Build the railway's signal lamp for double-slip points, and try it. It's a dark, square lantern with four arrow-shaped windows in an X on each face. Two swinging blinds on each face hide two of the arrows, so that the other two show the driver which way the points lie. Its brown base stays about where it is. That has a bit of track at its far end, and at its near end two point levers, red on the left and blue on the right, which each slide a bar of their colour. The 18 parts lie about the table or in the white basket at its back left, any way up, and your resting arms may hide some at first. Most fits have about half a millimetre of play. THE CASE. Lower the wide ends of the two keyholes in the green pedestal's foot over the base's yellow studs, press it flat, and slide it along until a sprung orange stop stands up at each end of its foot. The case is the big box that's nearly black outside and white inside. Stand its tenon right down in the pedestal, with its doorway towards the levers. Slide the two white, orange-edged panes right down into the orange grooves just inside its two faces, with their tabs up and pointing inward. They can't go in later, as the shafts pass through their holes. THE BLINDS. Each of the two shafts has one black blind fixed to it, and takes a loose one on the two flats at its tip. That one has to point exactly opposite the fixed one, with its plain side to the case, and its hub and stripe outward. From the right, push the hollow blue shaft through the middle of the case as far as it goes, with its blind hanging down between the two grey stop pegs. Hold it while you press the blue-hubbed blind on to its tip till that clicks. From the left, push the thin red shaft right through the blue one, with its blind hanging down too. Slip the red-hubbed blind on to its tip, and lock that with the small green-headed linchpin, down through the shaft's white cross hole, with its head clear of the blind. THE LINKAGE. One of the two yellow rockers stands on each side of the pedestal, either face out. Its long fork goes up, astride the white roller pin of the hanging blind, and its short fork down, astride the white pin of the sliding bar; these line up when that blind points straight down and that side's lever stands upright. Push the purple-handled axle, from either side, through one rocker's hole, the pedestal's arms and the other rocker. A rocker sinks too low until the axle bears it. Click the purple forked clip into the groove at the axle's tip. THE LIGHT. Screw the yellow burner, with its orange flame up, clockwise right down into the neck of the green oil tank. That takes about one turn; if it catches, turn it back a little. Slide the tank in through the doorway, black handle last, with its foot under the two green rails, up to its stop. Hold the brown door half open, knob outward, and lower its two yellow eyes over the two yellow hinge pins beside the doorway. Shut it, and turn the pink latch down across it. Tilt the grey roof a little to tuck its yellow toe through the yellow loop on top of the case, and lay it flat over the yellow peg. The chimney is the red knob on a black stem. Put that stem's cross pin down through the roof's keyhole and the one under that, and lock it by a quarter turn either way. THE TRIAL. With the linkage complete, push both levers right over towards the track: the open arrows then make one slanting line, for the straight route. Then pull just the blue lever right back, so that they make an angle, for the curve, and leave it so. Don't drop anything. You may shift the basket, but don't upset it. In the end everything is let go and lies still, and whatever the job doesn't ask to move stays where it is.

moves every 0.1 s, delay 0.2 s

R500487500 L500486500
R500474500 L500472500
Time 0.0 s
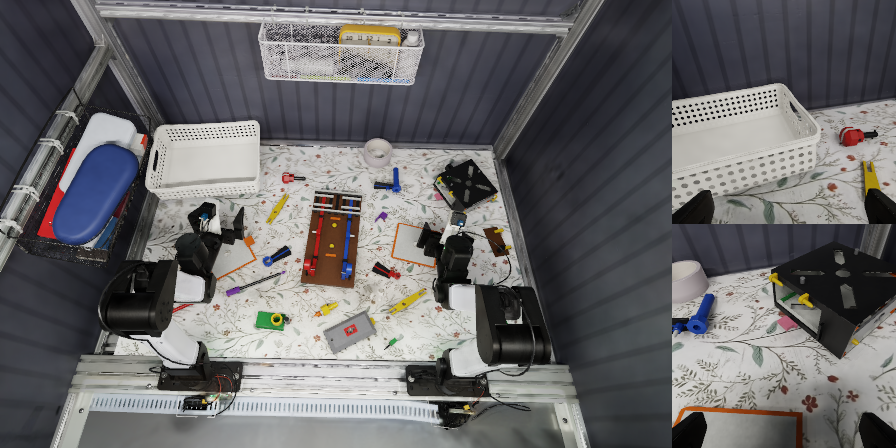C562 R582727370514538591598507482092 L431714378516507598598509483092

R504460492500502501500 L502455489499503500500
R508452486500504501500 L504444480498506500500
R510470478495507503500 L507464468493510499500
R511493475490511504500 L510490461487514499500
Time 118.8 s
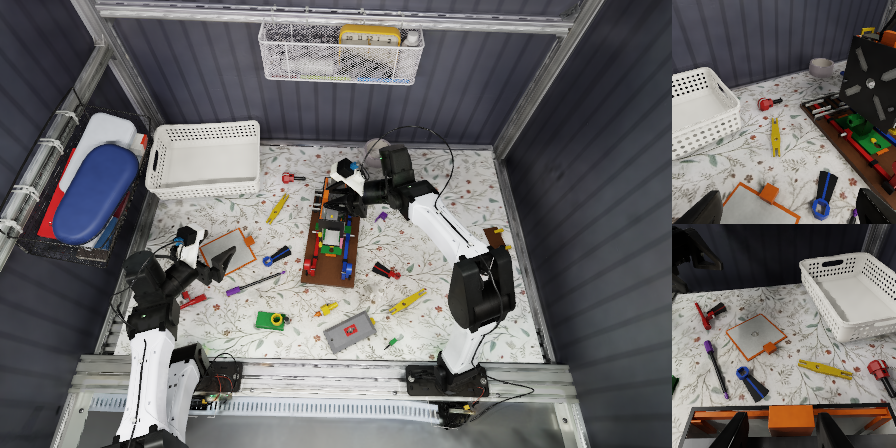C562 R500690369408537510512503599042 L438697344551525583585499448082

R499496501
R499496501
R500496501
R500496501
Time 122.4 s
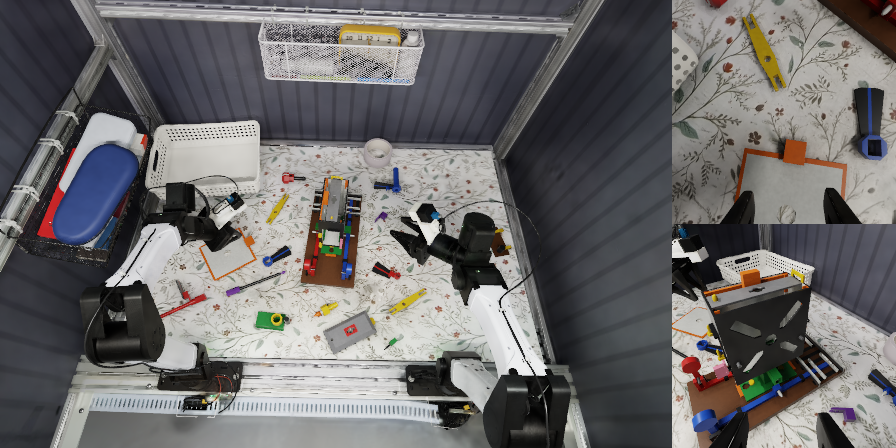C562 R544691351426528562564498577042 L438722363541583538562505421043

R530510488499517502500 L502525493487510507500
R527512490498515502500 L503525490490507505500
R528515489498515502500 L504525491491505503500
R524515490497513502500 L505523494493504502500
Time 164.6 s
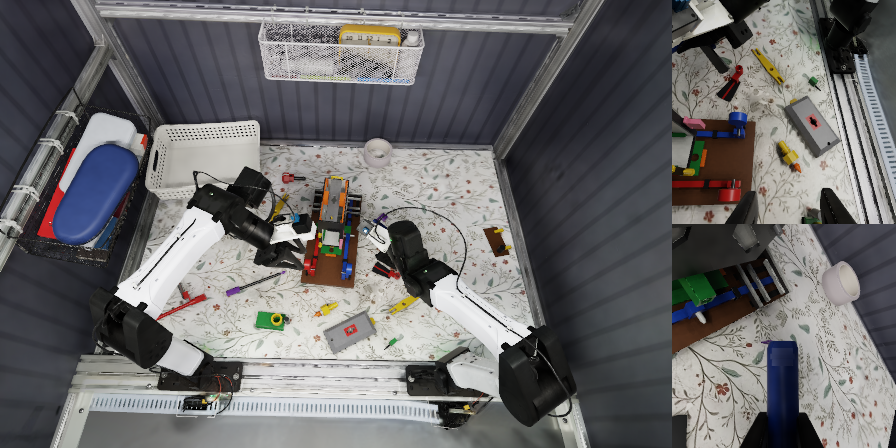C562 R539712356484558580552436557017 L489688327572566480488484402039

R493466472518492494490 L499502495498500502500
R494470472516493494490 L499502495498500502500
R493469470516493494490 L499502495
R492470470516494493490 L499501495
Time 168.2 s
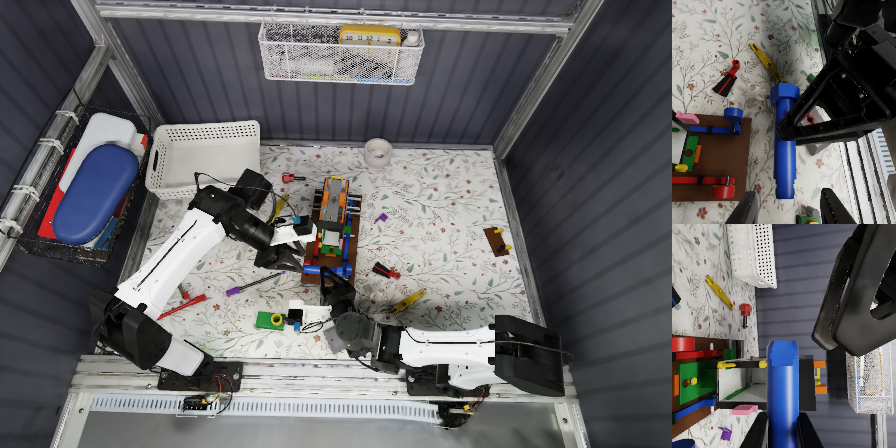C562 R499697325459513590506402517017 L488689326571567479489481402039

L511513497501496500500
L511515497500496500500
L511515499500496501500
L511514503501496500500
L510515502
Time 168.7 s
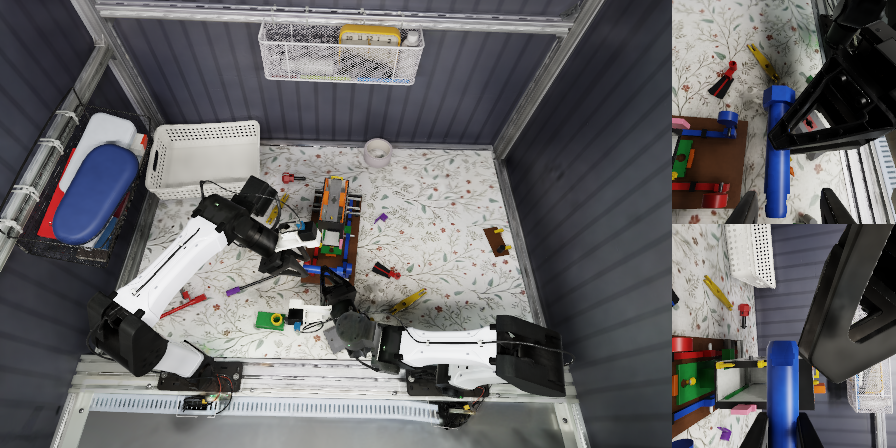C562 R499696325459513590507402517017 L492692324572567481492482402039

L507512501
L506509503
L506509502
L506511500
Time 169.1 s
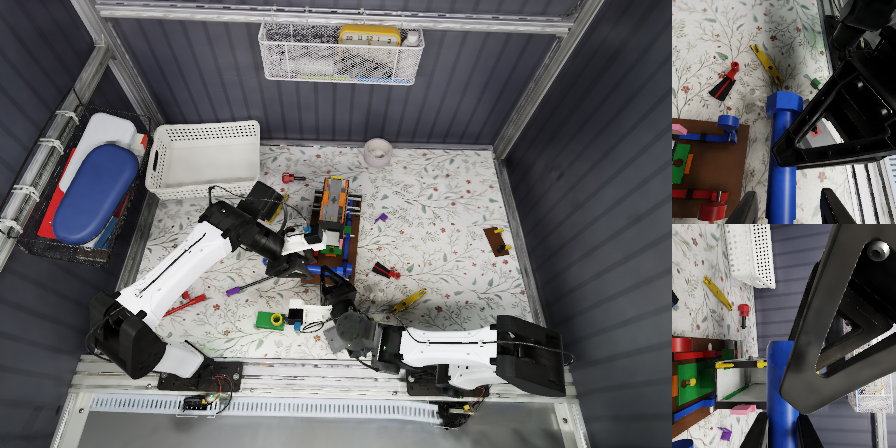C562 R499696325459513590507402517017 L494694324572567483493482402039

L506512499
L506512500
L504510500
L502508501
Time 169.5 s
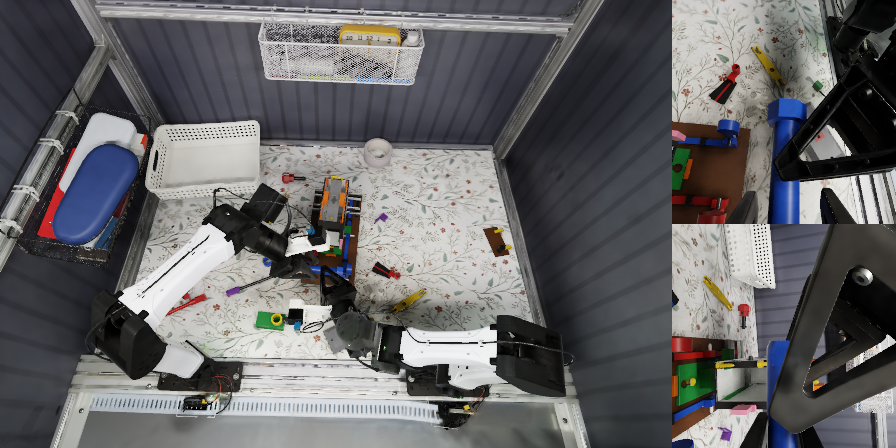C562 R499696325459513590507402517017 L496696324572567483493482402039

L501507501
L500507500
L500507500
L500507500
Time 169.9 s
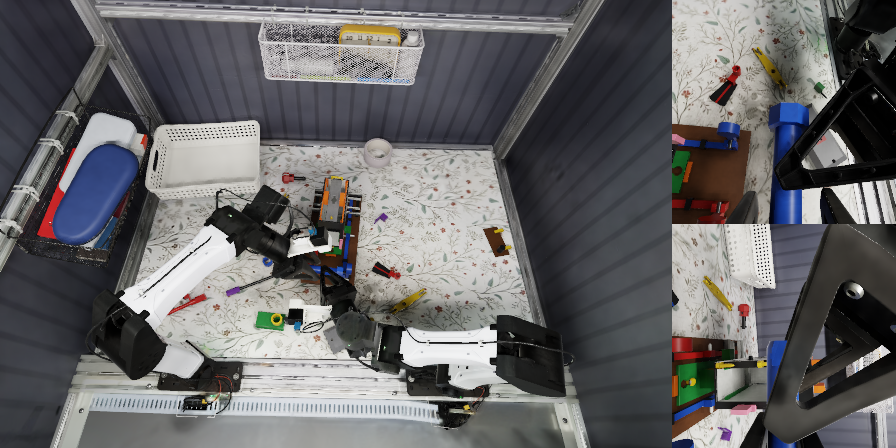C562 R499696325459513590507402517017 L497696324573567484493483402039

L499506500
L500504500
L500502500
hold
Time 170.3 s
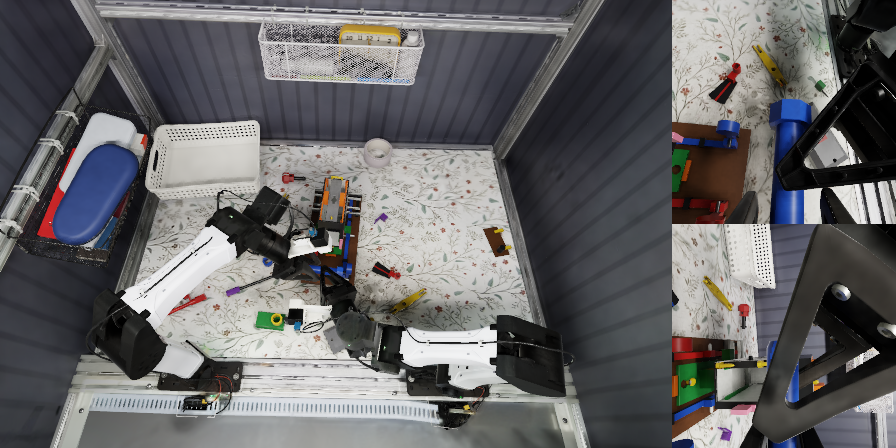C562 R499696325459513590507402517017 L497698324572567484494482402039

hold
L500500500499501500478
L500500500499501500478
L500500500499500500488
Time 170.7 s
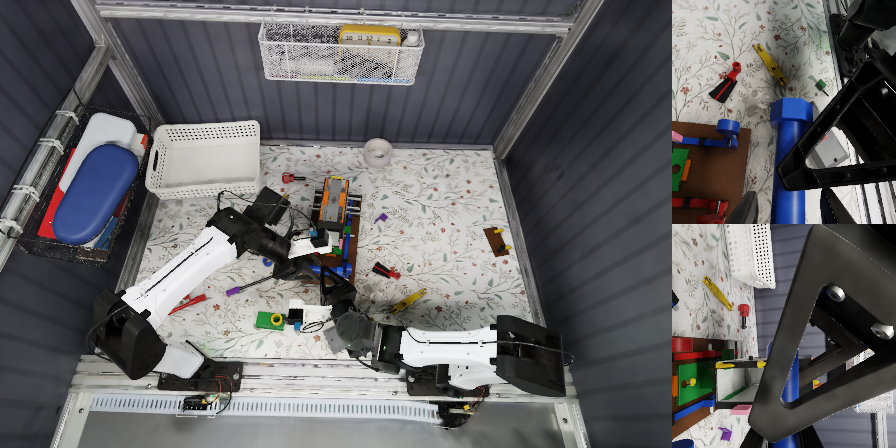C562 R499696325459513590507402517017 L497698324572567484494483402024

hold
hold
hold
L500500500499500500482
L500500500499500500482
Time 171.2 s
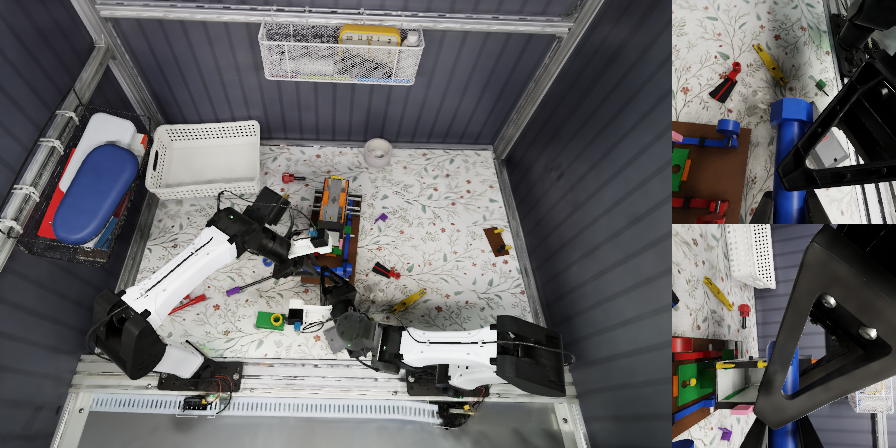C562 R499696325459513590507402517017 L497698324572567484494483402018

L500500500499500500483
hold
hold
hold
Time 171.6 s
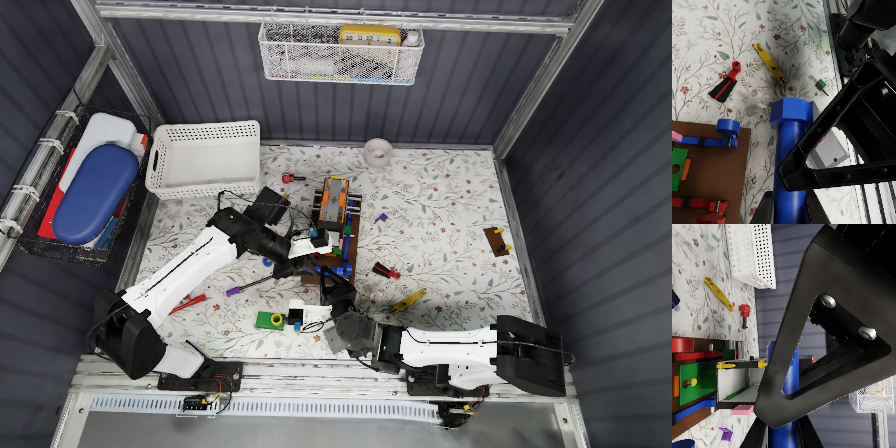C562 R499696325459513590507402517017 L497698324572567483494482402018

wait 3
R500500500500500499520
R500500500500500499520
R500500500500500499517
L501498501
L501498501
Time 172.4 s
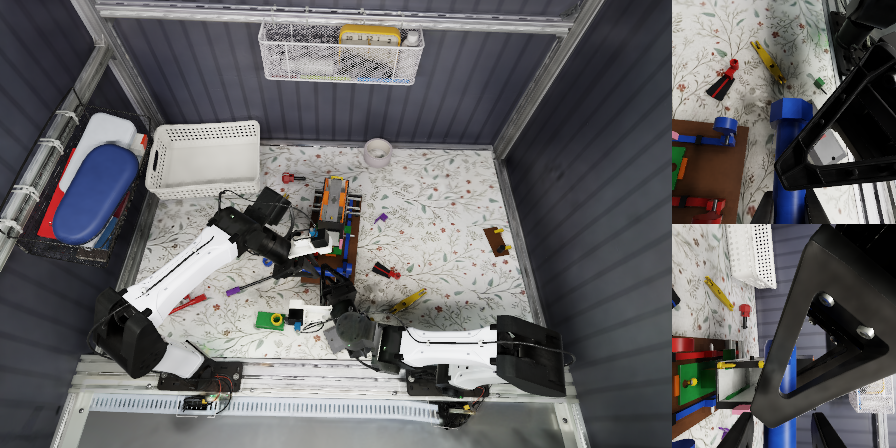C562 R499696325459513590506402517036 L496698324571568482494481402018

L501498501
L501498501
L501498501
L501498501
L501498500
hold
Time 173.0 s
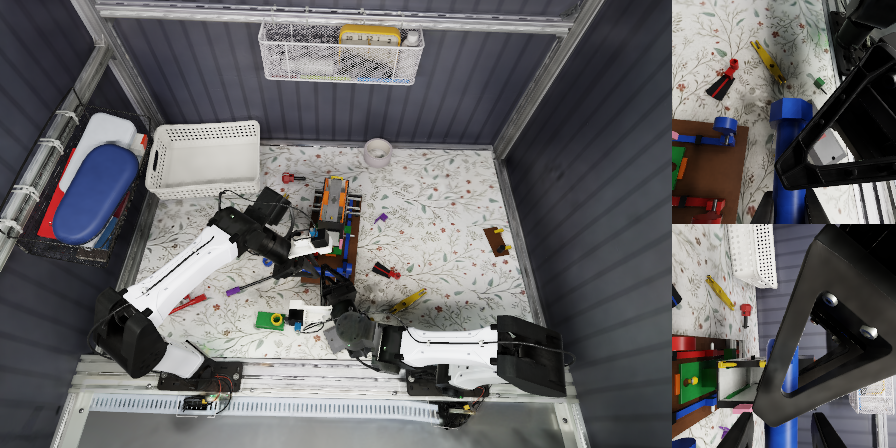C562 R499697325459514590505402517036 L496698324571568482494481402018

R499498500
R499498500
R499498500
R499498500
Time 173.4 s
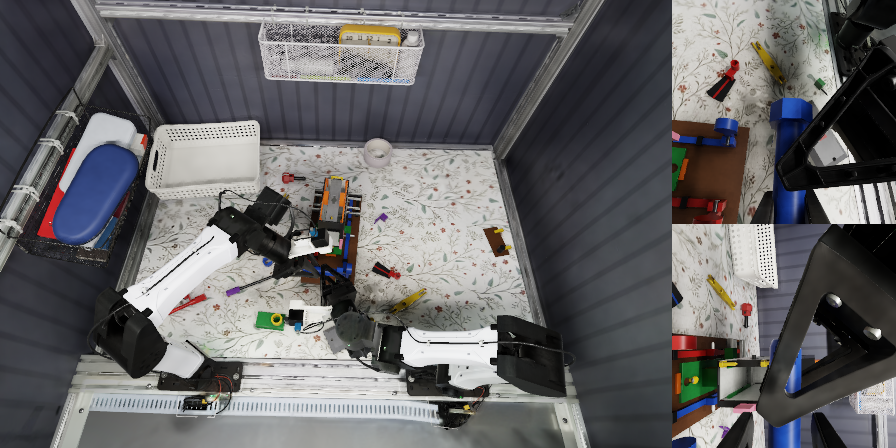C562 R499697325459514590505402518036 L497698324572568483494481402018

R500498500
R500498500
R500498501
R499498500
R500498500
R500498500
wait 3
R504498493
R507497485
R510498481
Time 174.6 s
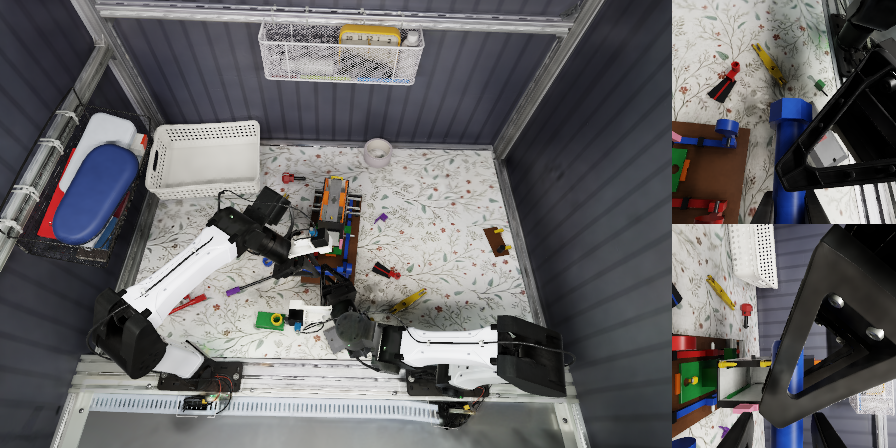C562 R499697325459514590506402517036 L497698324572567483494482402018

R512503482
R514510486499502496500
R512515492499502494500
R511517493499502493500
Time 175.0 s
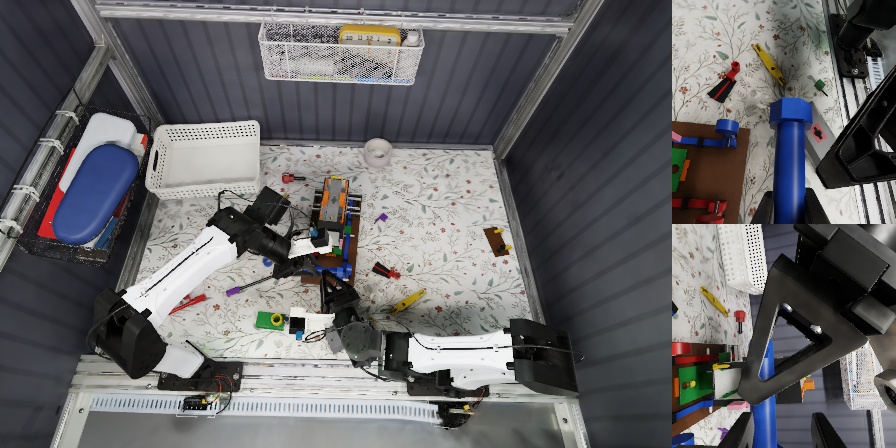C562 R500691318457510590511402517036 L497698324572567483494482402017

R511516494499502493500
R510515491499501494500
R511514491499501495500
R511514492500501495500
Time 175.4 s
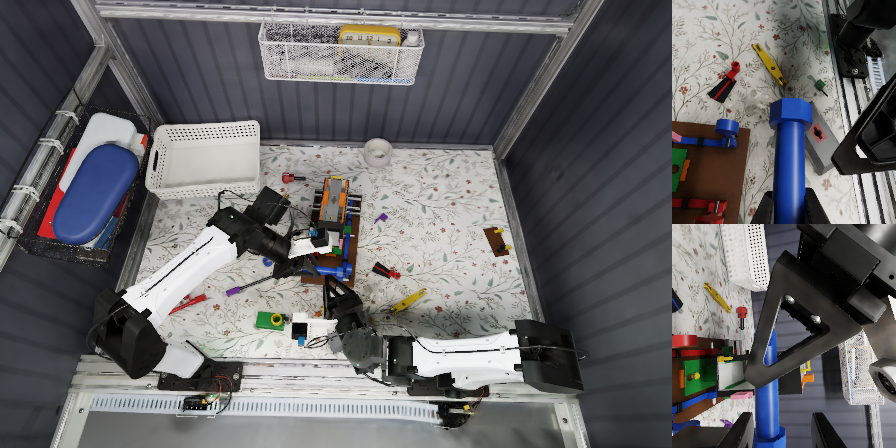C562 R502691316458511590510402517036 L497698324572567483494482402017

R510515494500501494500
R508515496500501494500
R506514498500501495500
R506514499500500495500
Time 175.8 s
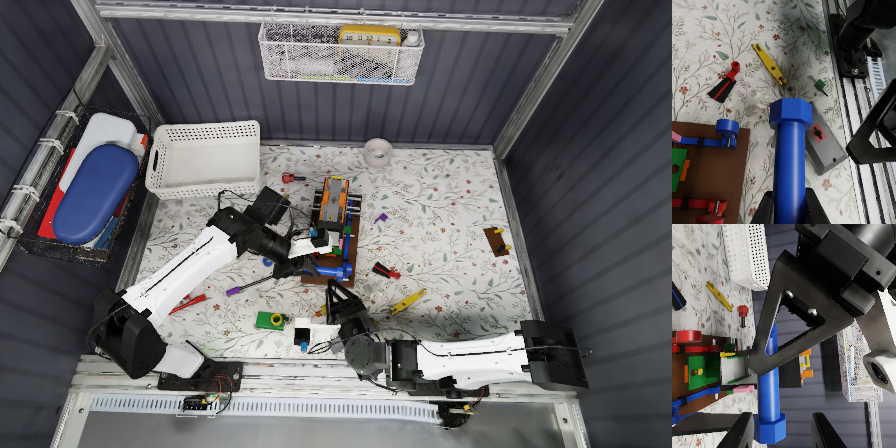C562 R503691314458511590510402517036 L497698324572567483494482402017

R505514499500500495500
R505514499500500495500
R504513499500500495500
R503511499500500496500
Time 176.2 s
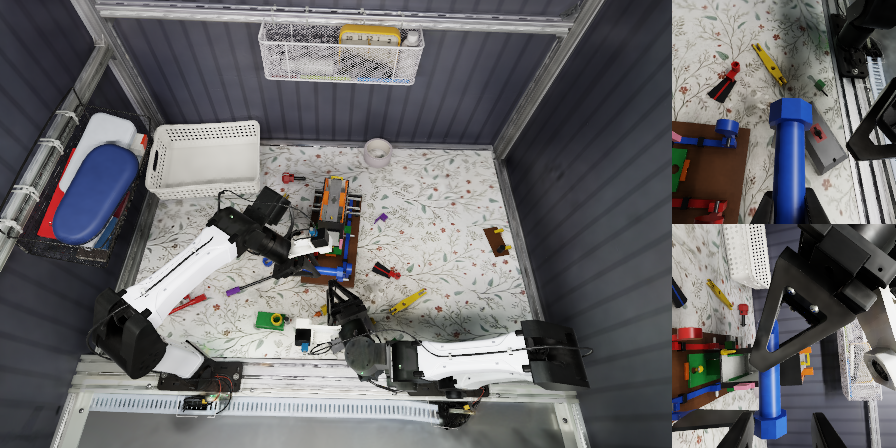C562 R504692314458512590509402517036 L497698324572567483494482402017

R502507500
R501504500
R501502500
hold
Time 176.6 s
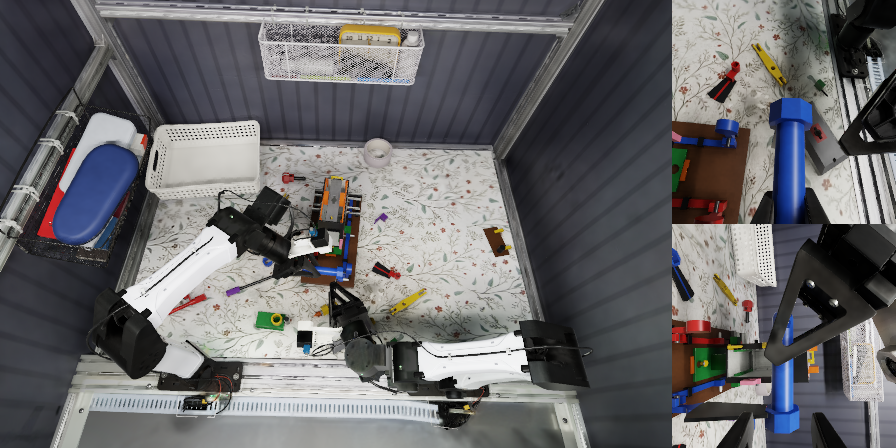C562 R505695313459513590506402517036 L497698324572567483494482402017

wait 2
R506499498496498501500 L500502500500501499490
R511497495493497503500 L501503500500501498490
R515495497488493505500 L501503500
R513496499484490507500 L502501501
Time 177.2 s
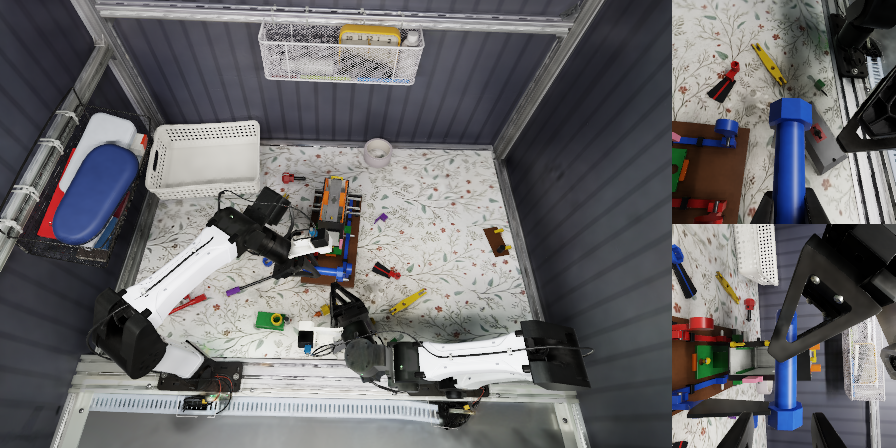C562 R507694313458515590508402520036 L497699323572567482493481402017

R510500501481488506506 L502499502
R508501502479486506506 L501499502
R505500499478484506507
R504498497477483507500
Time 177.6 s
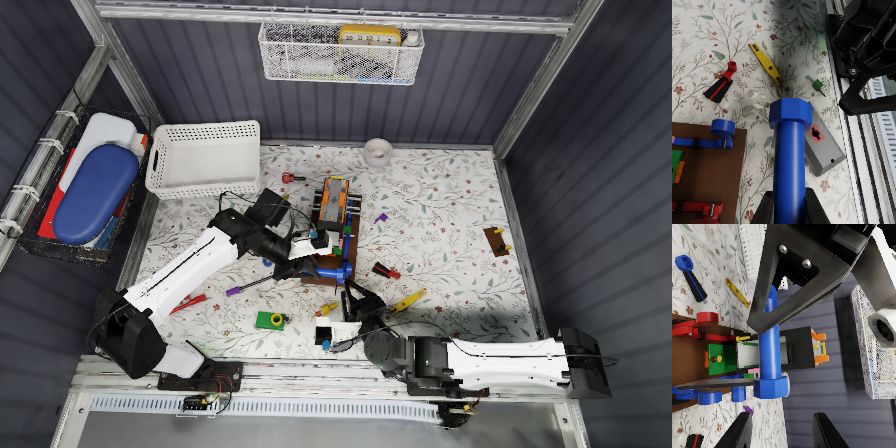C562 R513693314451523584513407534041 L497699323572566482493481402017

R503497495477482508500
R502497493476481508500
R502497492476480508500
R500496490476479509500
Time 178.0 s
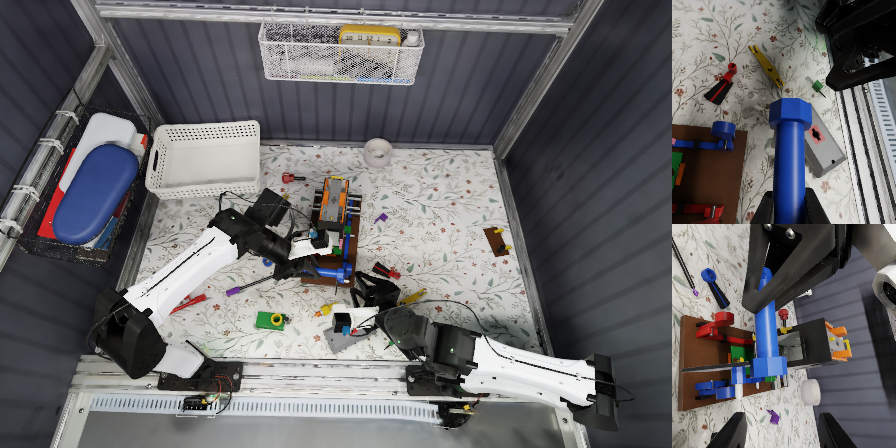C562 R519692318441536572518419555045 L497699323573566482492482402017

R499495489478479510500
R496493486480479510500
R494490485483480510500
R491488484489482508500
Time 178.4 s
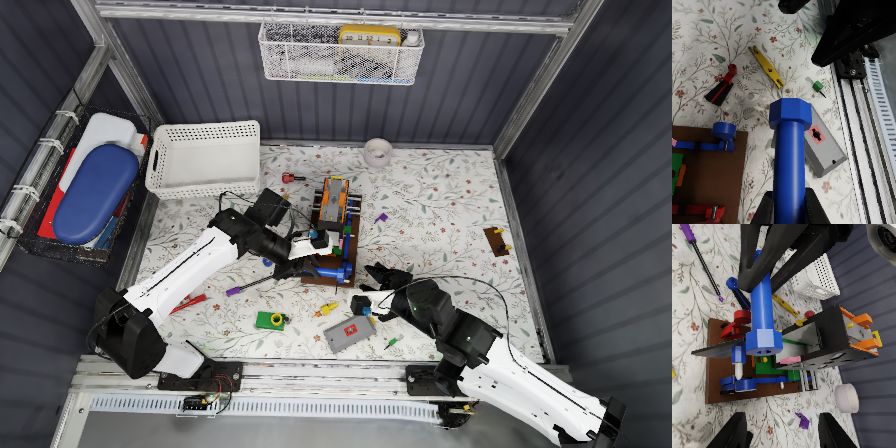C562 R523693320432544558519433572045 L497699323573566482492482402017

R488490487493485507500
R487492491495488505500
R488492497496490505500
R490490501498492505500
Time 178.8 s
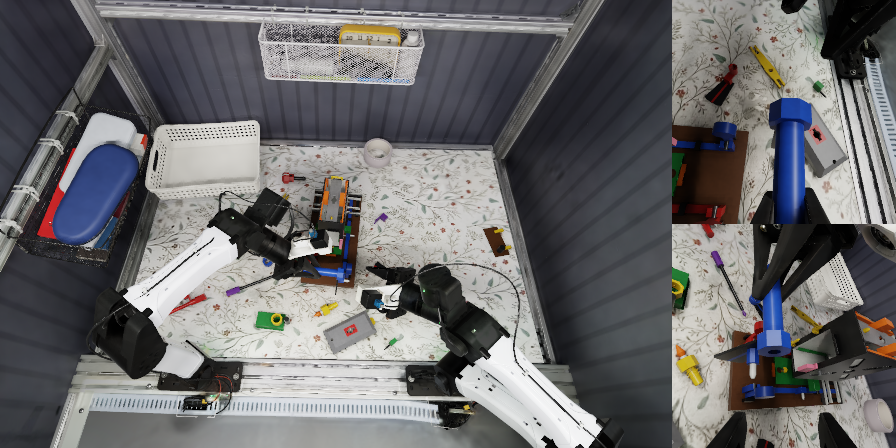C562 R522693318425545548515441579045 L497699324573566482492482402017

R492487501500494505500
R492483499503494505500
R493481498504495505500
R493481499504495505500
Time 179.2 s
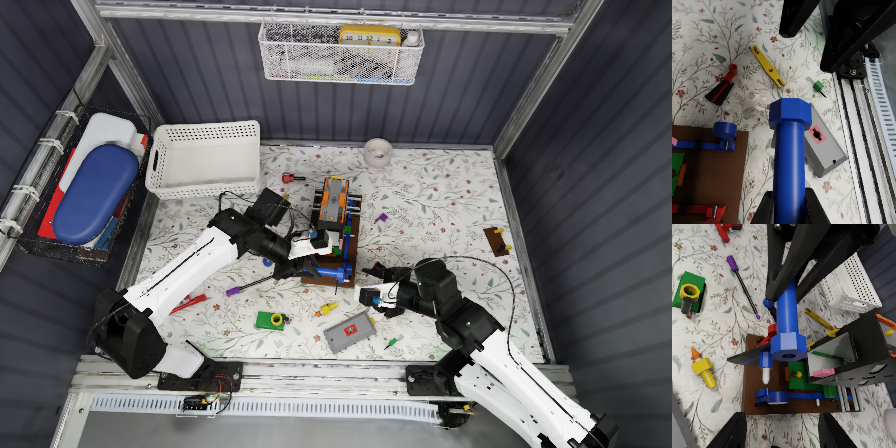C562 R521695318424548544513445583045 L497699324573566482492482402017

R494482500504496505500
R494482500504496505500
R495485500504496504500
R497490500503497502500
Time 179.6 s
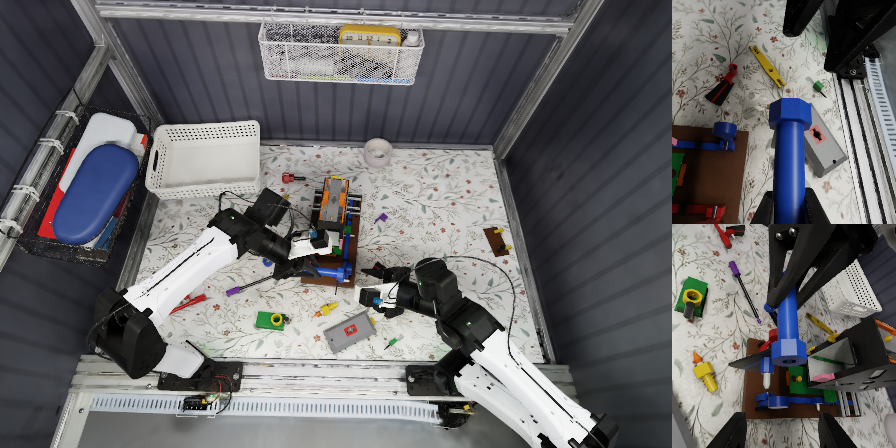C562 R520693318422545543513444582045 L497699324573566482492482402017

R499496500
hold
hold
hold
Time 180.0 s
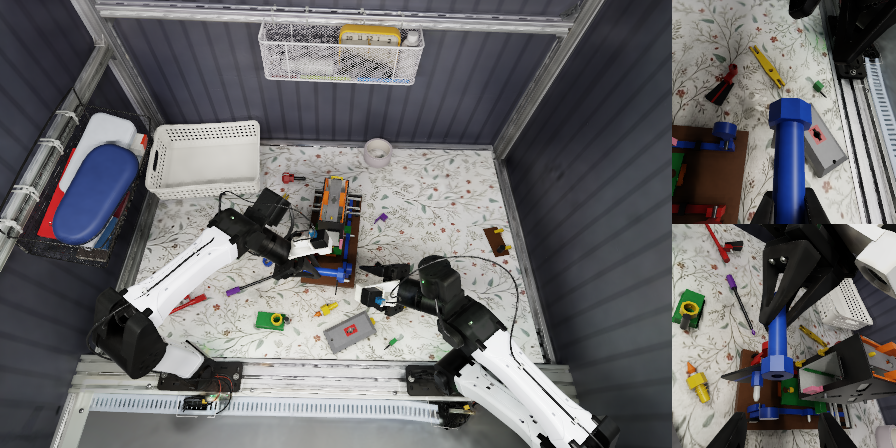C562 R519690318420542542512442581045 L497699324573566482492482402017

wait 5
R492507503
R486512504499500498500
R486512506
R486512507
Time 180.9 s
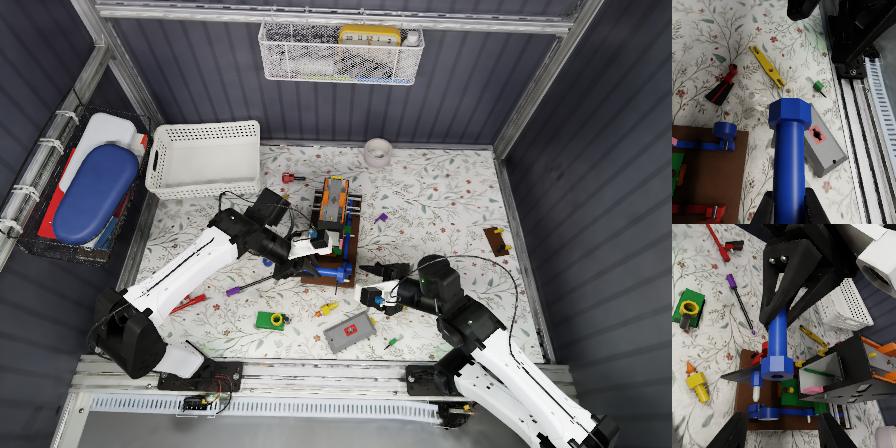C562 R517692319420544540510443581045 L497699324573566482492482402017

R489509508
R489507507
R492508505
R494509504
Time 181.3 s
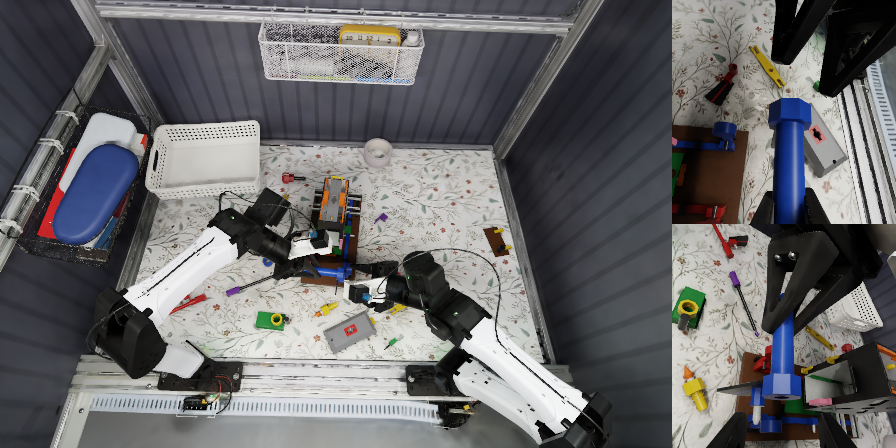C562 R513694321420545540509443581045 L497699324573566482492482402017

R494510504
R493511503
R493513503
R493512503
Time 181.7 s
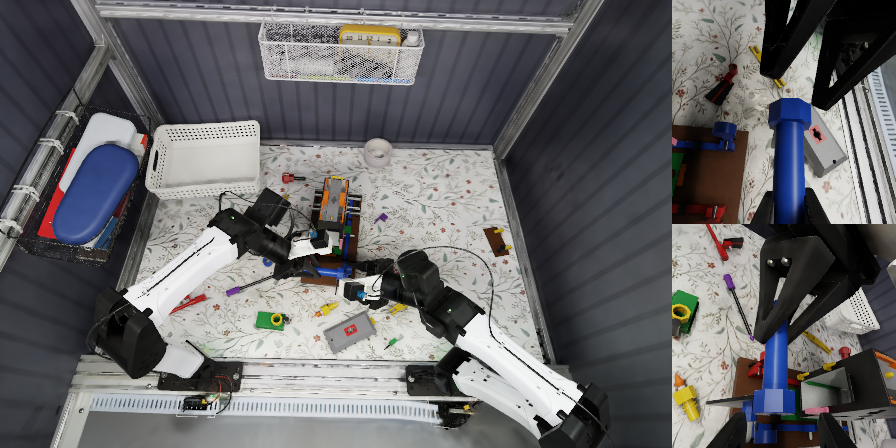C562 R511695322420544541509442581045 L497699324573566482492482402017

R496511502
R498510501
R500509500
R500509499
